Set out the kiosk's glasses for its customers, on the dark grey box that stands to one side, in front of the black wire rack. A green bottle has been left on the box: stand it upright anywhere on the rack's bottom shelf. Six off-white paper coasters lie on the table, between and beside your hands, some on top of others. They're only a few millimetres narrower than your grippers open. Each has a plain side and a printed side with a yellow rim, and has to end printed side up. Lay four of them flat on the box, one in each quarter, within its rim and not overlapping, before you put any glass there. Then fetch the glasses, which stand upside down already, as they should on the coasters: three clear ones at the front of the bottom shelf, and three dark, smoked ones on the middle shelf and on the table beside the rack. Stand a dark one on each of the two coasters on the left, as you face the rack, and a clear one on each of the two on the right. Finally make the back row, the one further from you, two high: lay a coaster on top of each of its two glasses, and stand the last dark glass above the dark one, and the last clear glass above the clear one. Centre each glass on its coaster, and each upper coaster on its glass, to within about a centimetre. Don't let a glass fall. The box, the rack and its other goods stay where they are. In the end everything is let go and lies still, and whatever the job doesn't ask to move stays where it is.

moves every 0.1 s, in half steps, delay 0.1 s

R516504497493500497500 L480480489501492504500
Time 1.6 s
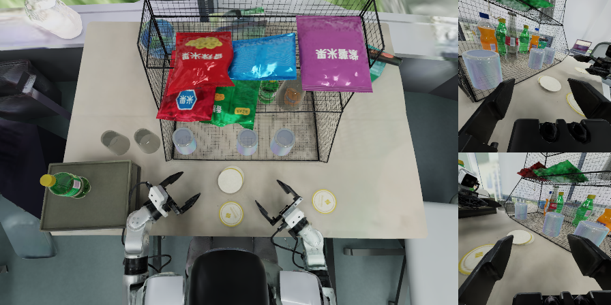C575 R523693270433500574573487567082e556681192 L469689276576510564565481426082e437684200

R531508494488500492500 L458462479501484506500
R544508494484502491500 L444444473504478509500
R532502496491502496500 L463456486505486505500
R532502496489502498500 L461456487505486505500
R538504495487502494500 L452454482503482508500
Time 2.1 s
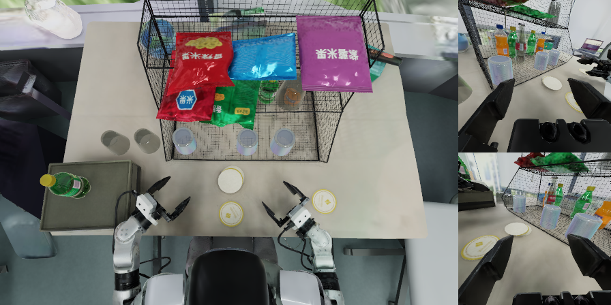C575 R529694269432510573572488568082e559677191 L461682272568512572573485433082e435679193

R548508493482504491500 L440446474504478509500
R549506491484504491500 L436446473506476509500
R549504491484502493500 L430450472506474509500
R551504491484502493500 L428454470506474509500
R555506490484502491500 L423462469505472507500
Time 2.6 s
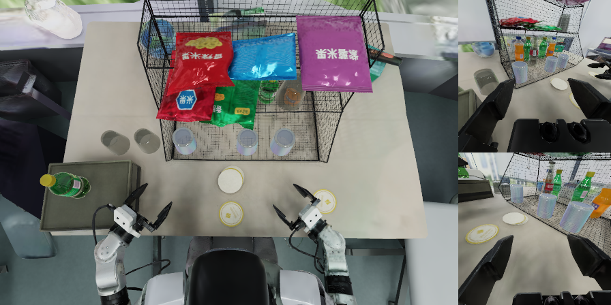C575 R539697267434524571571492569082e564672190 L447672265553515583585492447082e435673185

R557506488484502491500 L421468469505472507500
R559506487484502491500 L419472468505472507500
R561506487484502491500 L415476469505472507500
R563508487484502491500 L413482467505472505500
R565508486484502491500 L413484467505472505500
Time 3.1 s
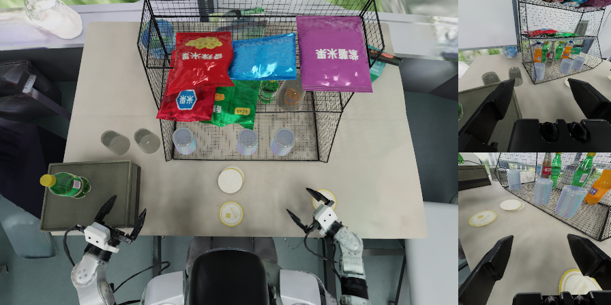C575 R549699263435538566570495571082e568667191 L431666259535513593594497465082e437670180

R565510488486504492500 L410488472505472505500
R565510490486504492500 L408490476505472505500
R565510490488504492500 L407492478505472503500
R566510494490504492500 L406494488505474503500
R566512496492504491500 L404498497505476503500
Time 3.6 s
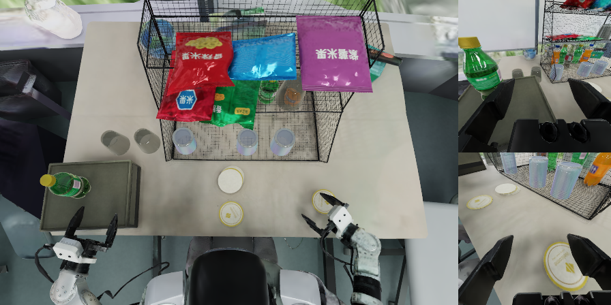C575 R561703260437549561570500572082e571665193 L413665254517509598599499483082e437669180

R562512497493504493500 L411500500504478501500
R546508496495504493500 L435502498502484502500
R540508495495504493500 L447504497500486502500
R536506496495502493500 L451502501500488502500
R536506498497502494500 L454502504500490500500
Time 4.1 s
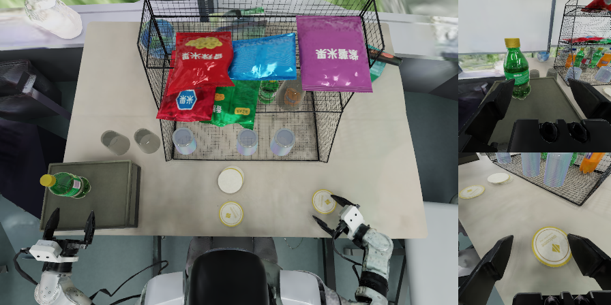C575 R569706259440553559570501571082e572665196 L399665256506506600600500494082e433670185

R532504498497502494500 L460502503500492500500
R528502497497502494500 L467502500500492500500
R524502498 L473500499500492502500
R522500500 L476500500500494502500
R522500500499502496500 L476498500
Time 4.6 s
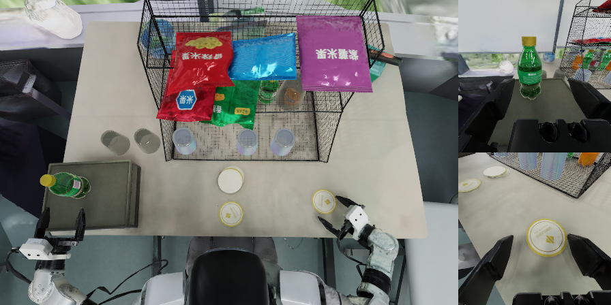C575 R573708259440555558570501571082e573665199 L393666257502505600600499498082e430670188

R522500498 L478498500500496502500
R522498500497502494500 L480498500
R518496501 L486498499
R514496501 L489498498
R513496502 L494498499
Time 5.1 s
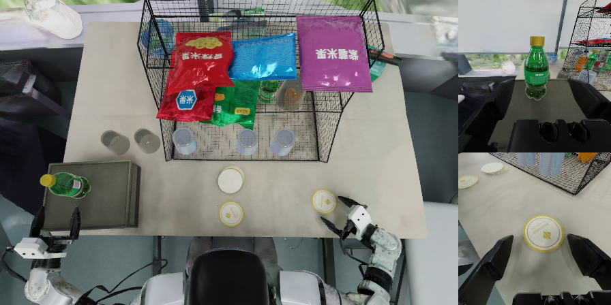C575 R575708258441557557570502571082e573666200 L390666257500504600600498500082e429670190

R511496502 L496496499
R511496502 L496496499
R511494502 L496494499
R511496502 L495496497
R506496501 L498496498
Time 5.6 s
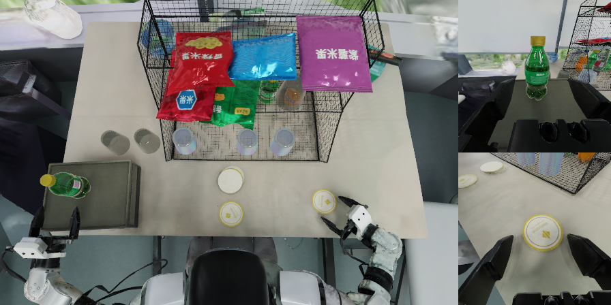C575 R576708258442558557571501571082e573665200 L390666257500504600600499500082e429670190

R504498499
hold
hold
hold
R503518504 L495504529
R507538505 L488506559500498500500
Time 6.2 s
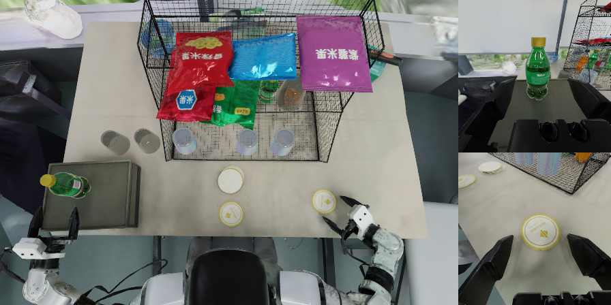C575 R576708259442557558571501570082e573666201 L390666258500505600600500499082e428670191

R506536501 L488508549
R501532494 L495512550
R495522497 L499508561
R492516499 L501504551
R487510504 L498508537
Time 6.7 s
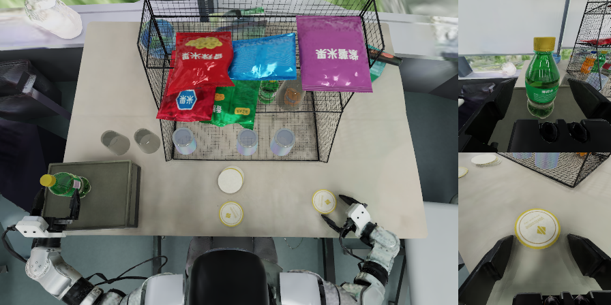C575 R577713260442557559571500570082e573669204 L388666271500504600600500500082e425670199

R481510509 L500508533
R476510514 L501504526500500498464
R474510515 L502504514500500500464
R477510510e504494501 L501502506500500500478
R483510505e505494503 L501502506500500500494
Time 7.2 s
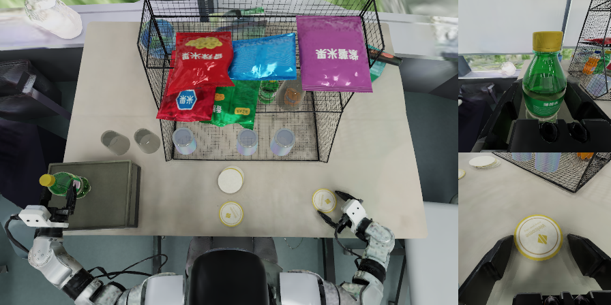C575 R574713264442557558570499571082e573669204 L388667274499505600600500501053e424670202

R488510500497500505484 L501502506500500500494
R491510497497502505484 L501500506500500500494
R497512496496502503489 L501500504500500500504
R497512494496502503489
R497512494496502503489
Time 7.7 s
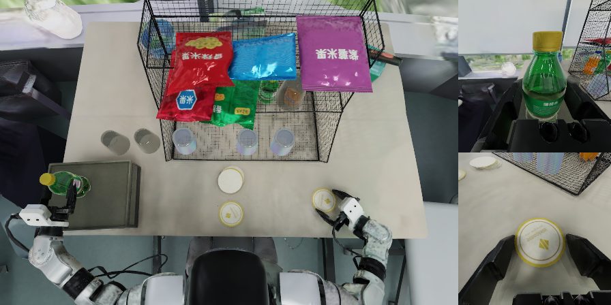C575 R573713264441557558570499572078e573668205 L388667275499505600600500501053e424670202

R497512494 L502490500
R497512494 L502480500
R497512494 L502482500
R497490494 L500464498
R497470494 L500444500
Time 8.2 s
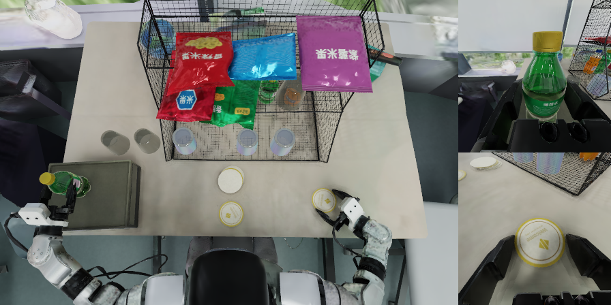C575 R573713264442557558570499571078e573668204 L388667275499508600600499501053e423669202

R495472497 L502448500506502501500
R496476509 L504460499508502501500
R498486511 L502476500506502501500
R499490506 L502478500507500503500
R499490506 L500478500507500503500
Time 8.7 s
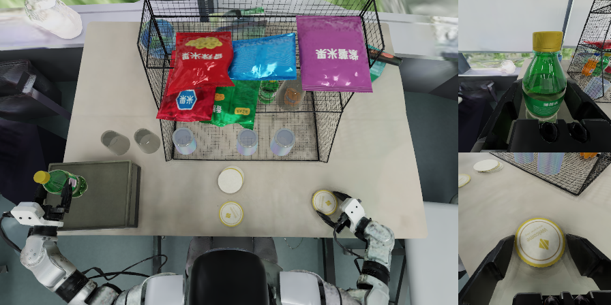C575 R572710263442558557571502571078e574665202 L388662275499509600600498501053e422667202

R499492506 L502480500509500503500
R501494504 L500486500507502503500
R501496504 L500488500
L500494500
L502496502
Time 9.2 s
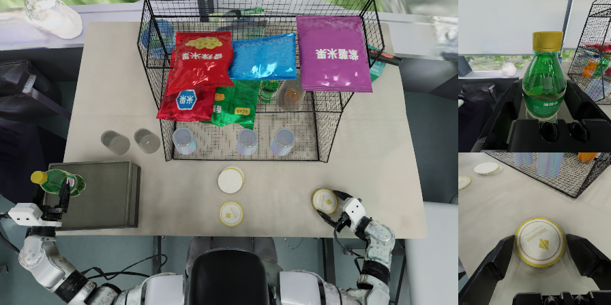C575 R572709264442557558571501571078e574665202 L388660275499506600600499501053e422667201

L502496502
R492496503500498500490 L530490509500504500500
R485492509500496500490 L556484518500508500500
R478490512498494502490 L578480525500512500500
R483496505 L551492515498508498500
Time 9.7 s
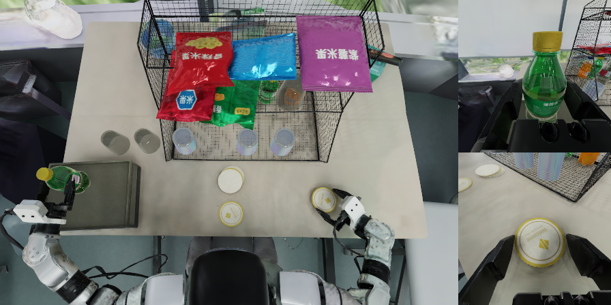C575 R571708265441557557569501572078e574665203 L396657278504504600600500496053e423667201

R481496506498496502490 L551494515498508498500
R479494510498494502490 L558492516498506498500
R475494511496494503490 L575488521498510498500
R481496507 L551496515498508498500
R481496506498494500490 L550498515497506496500
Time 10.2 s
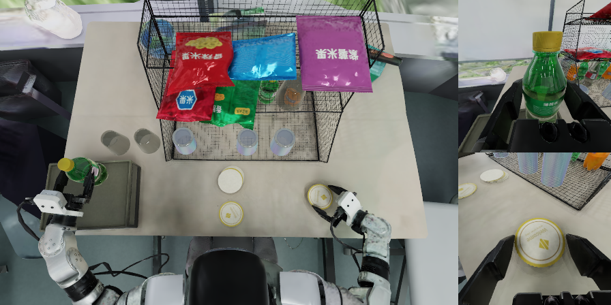C575 R567706267438557554567503574078e575664204 L409653282511505599599500489053e423668200

R477494508498494500490 L558494518498506498500
R474494511498492502490 L577490521498510498500
R481496506498494502490 L551498515498508498500
R481496506498494502490 L551502513
R477496506498494500490 L559504514498502498500
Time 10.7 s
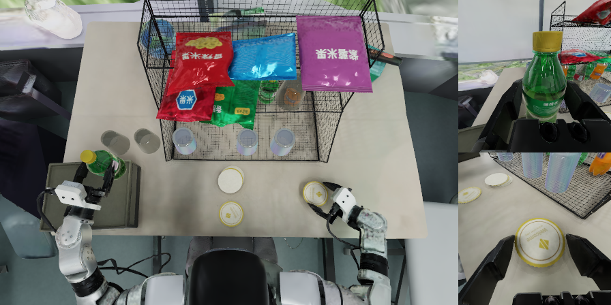C575 R564705269436557551564503577078e576663205 L421651285515505599599500485053e423669202

R473494509498492500490 L580502516498506498500
R481496506500494500490 L553504511
R481496506500492502490 L548510510
R477496506500492502490 L557514512
R471494507498490500490 L577514513500502498500
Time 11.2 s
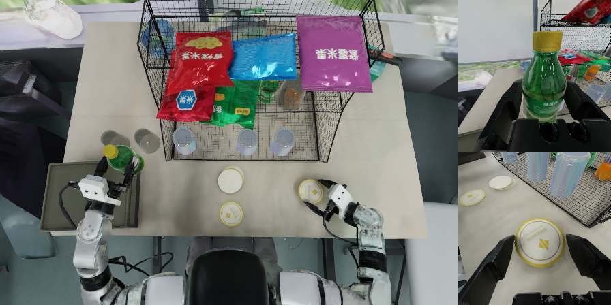C575 R559703271433556548560503580078e576663207 L436650288519505598598501481053e423670205

R478498504498494500490 L554516509
R479496506498494500490 L550520507
R477496506500492502490 L559520510
R473496507500490500490 L577520511
R480498504500492500490 L552518507
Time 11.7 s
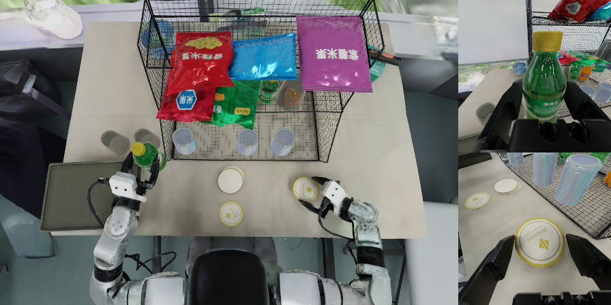C575 R554702272430556544555504583078e576663209 L452652290521504598598501479053e425673212

R478500502498492500490 L550526507
R476500504498492500490 L557530512
R471500507500490500490 L575532513e519520547
R480502504500492498490 L548526510e510508531
R480504504500492498490 L545536510
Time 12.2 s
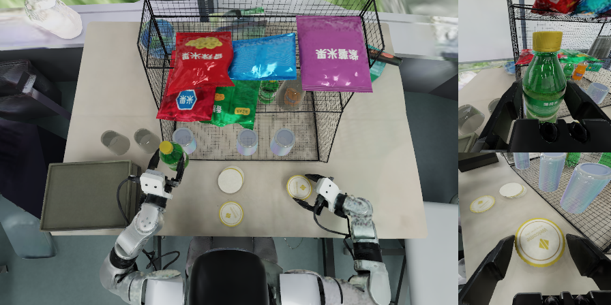C575 R550701274427556540551504586078e576663211 L464657291521506597598500479053e427677219

R478506504499492496490 L550538515500498500500
R472504505499492496490 L566546519
R480506502500494498490 L545534514
R480506502500494498490 L541540515501502504500
R478508504502492498490 L544546517
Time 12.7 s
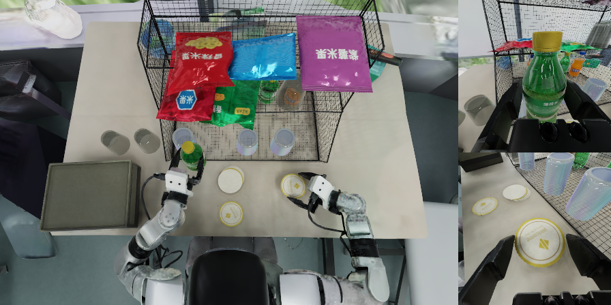C575 R545702275426556537547504588078e576664213 L474667294521508597598500479053e434682223

R472510505500492498490 L555556521
R480508504500494498490 L543534513
R478508502500494498490 L542530521506502501500
R474510505502494498490 L550532528506504501500
R470512505502492498490 L559544534506504499500
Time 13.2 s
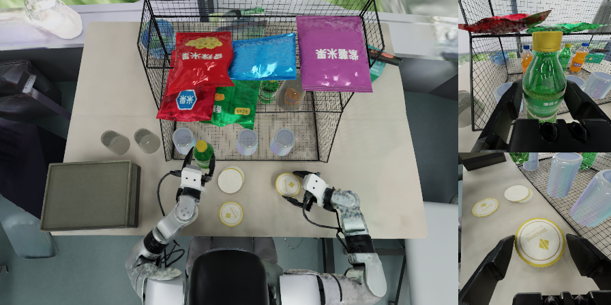C575 R541703276425556534544504590078e575665215 L481677299521508597598500479053e440686225

R467516506501490496490 L554538543504502501500
R464516504501490496490 L550528550506500501500
R472514503502492498490 L537510536506500501500
R474514503500494498490 L530504533504500501500
R474512505502494498490 L530496533504500501500
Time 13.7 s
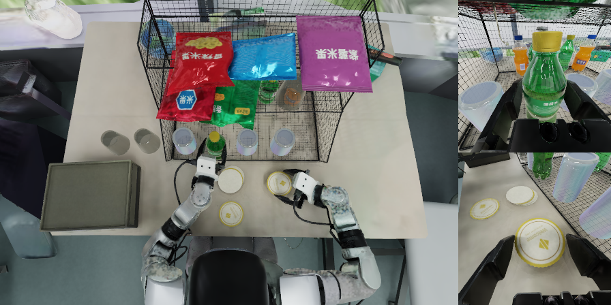C575 R535705277423556531539503592078e574668218 L487685308518509598598500481053e448688230

R474512505501494496490 L531490537506500501500
R480510502502494498490 L526490522506502501500
R482508501 L524490518506502501500
R484506503 L525484516508502501500
R485506505502496498490 L528482517508502501500
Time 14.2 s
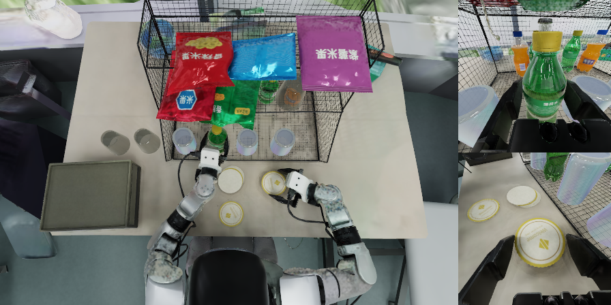C575 R532707278423556529537502593078e573669220 L489687314516510598599501484053e451687234

R484506503 L527482515508504501500
R484506503 L527484515506504501500
R486506502502496498490 L527482515506504501500
R484504503502494498490 L529480515508504499500
R486504502 L528480509508504499500
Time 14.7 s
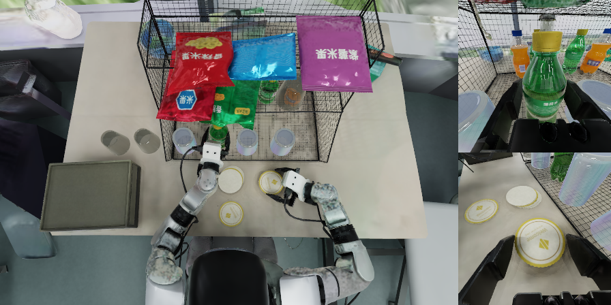C575 R530707278423557528536502593078e572670221 L489687318514510598599501485053e453687237

R492504501 L527480501508504501500
R494502501 L526480497506506501500
R496502501 L526478497506506501500
R496502501 L528480497506506501500
R494500501 L528480497506506501500
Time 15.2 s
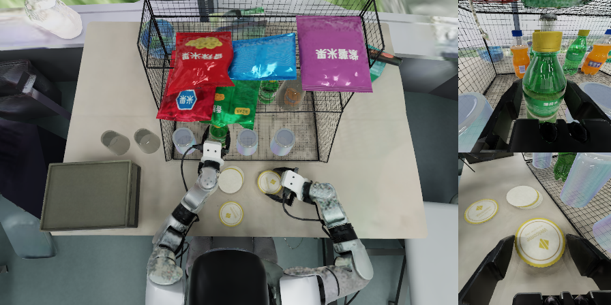C575 R529708278423557528535502594078e572670221 L490687318514509599599500486053e454687238

R496500501 L522482498506506501500
L514488498
L506494499
L504498499
hold
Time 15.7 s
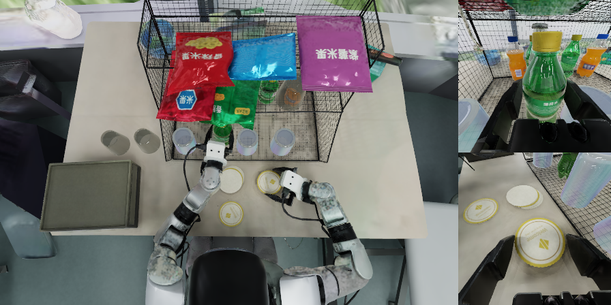C575 R529708278423558527534502594078e572671221 L492685318516507598599501483053e455686238

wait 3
R502512500 L500510498
R504524499 L499520496
R506526499 L499522496
R508522499 L497524496
R504512499 L497516496
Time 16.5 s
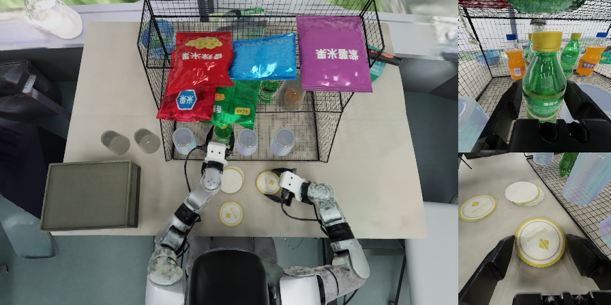C575 R529712278423557527534501594078e571672221 L493687318517506598599501483053e456687238

R504508499 L497510496
R502504500500500500514 L500508498498500500516
R502502500500500500505 L500508498498500500516
L498514498496498503510
L497518496
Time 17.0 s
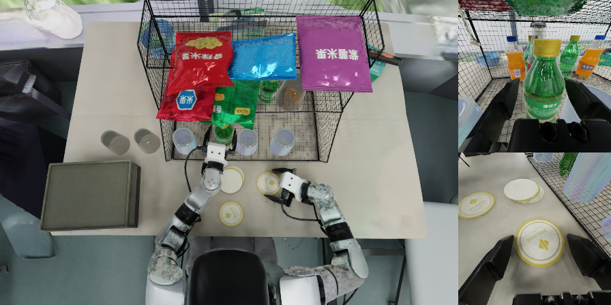C575 R529712278423557527534501594081e571673221 L493686318517504598599500483068e456687237

L497518496
L498516498
L498510498
L498506498
R500484500503500508500 L495498474
